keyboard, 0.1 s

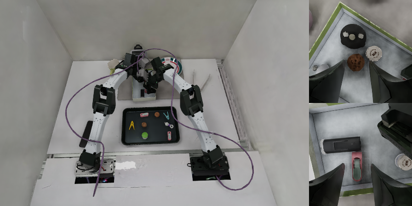R -35 927 640, -66 75 2, 5 2 100, 47. L -69 925 741, 61 66 44, 59 -2 -80, 41. Camera 969, 1 87 50, 100 -1 0

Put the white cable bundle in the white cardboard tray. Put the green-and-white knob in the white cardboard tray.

R> r9 s1 L> r10 z5
